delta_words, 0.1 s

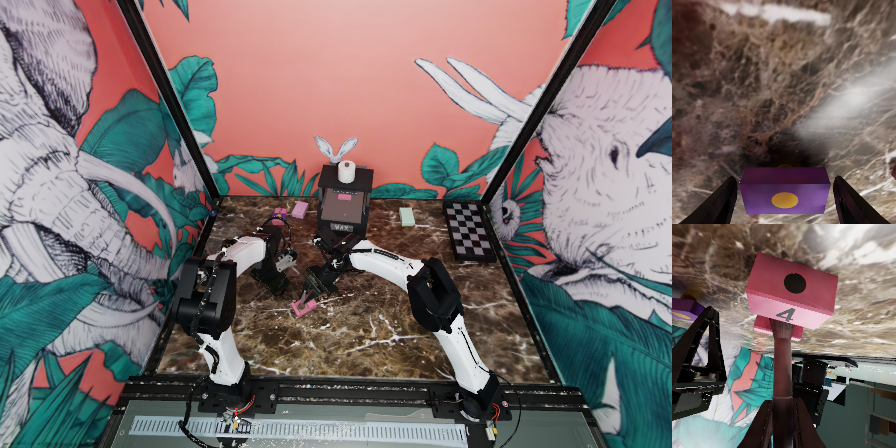R -86 777 360, -64 65 -40, 66 21 -72, 13. L -200 842 429, 0 100 -1, 78 0 -62, 73. Camera 863, 1 77 64, 100 -1 0

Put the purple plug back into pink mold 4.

R right 3 up 3 away 1 tipright 1 close 13 L tipaway 0 close 3
